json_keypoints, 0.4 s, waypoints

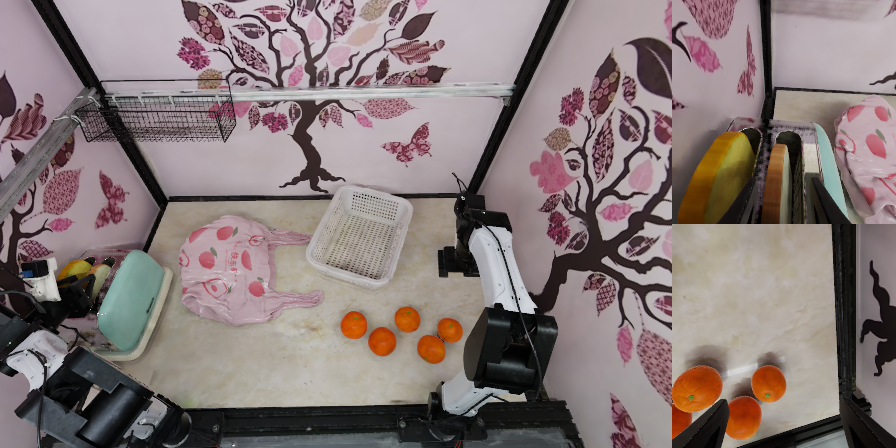R 303 -391 186, 11 -21 -97, -16 -97 19, 82. L 277 528 238, 95 1 -31, 2 -100 3, 39. Camera -120 -63 913, 63 -1 -77, -2 -100 -1
{"right": {"points": [289.9, -365.2, 302.2, 310.8, -341.4, 175.8, 294.8, -439.8, 195.4]}, "left": {"points": [162.7, 526.8, 275.5, 277.4, 498.5, 239.3, 276.3, 557.5, 237.7]}}

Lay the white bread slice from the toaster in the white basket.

{"right": {"points": [290.0, -365.1, 302.3, 311.0, -340.6, 175.7, 294.7, -440.2, 195.6]}, "left": {"points": [188.7, 533.0, 245.8, 298.2, 504.9, 196.0, 297.2, 563.3, 195.2]}}
